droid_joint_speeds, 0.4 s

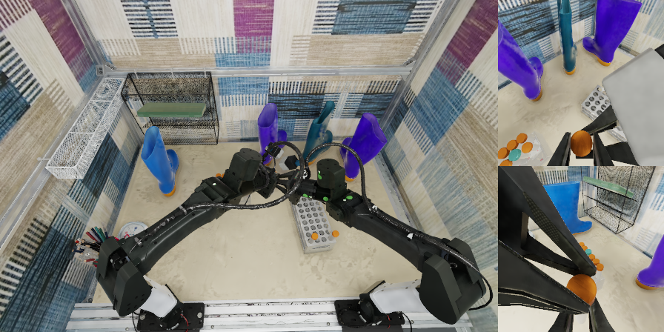R joints 29 79 54 6 -29 -10, 336 -27 248, 48 82 -30, 86 -51 -1, 15. L joints -45 86 80 -23 0 1, 334 -18 288, 61 -61 -50, -70 -71 1, 20. Camera -114 60 889, 62 0 -78, -2 -100 -1

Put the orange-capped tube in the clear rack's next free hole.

[0.00, 0.00, 0.00, 0.00, 0.00, 0.00, 0.88, 0.00, 0.00, 0.00, 0.00, 0.00, 0.00, 0.86]
